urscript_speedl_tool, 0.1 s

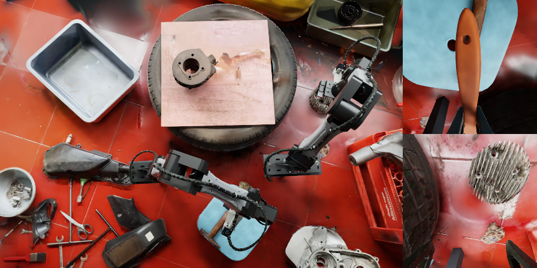R 499 1360 450, -14 99 6, 96 15 -25, 86. L 126 1311 28, -5 100 0, -89 -5 45, 16. Camera 1549, 0 98 22, 100 0 0

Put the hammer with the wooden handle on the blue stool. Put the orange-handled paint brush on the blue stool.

speedl(in_tool([0.053, 0.095, 0.151, -0.33, 0.20, -0.15]), a=5) # right
rq_move(15) # right
speedl(in_tool([0.117, -0.187, 0.145, 0.01, -0.04, 0.49]), a=5) # left
rq_move(255) # left
